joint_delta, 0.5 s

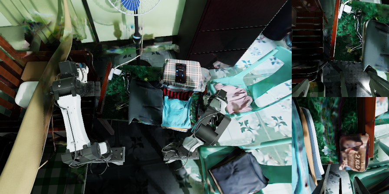R joints -39 92 53 -44 -4 -26, 232 -390 632, 14 -1 -99, -21 -98 -2, 45. L joints 14 76 97 -84 7 11, 274 264 904, 47 -2 -88, 0 -100 2, 95. Camera -120 2 1573, 46 -2 -89, -3 -100 1

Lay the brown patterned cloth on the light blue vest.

R487540423643482454498
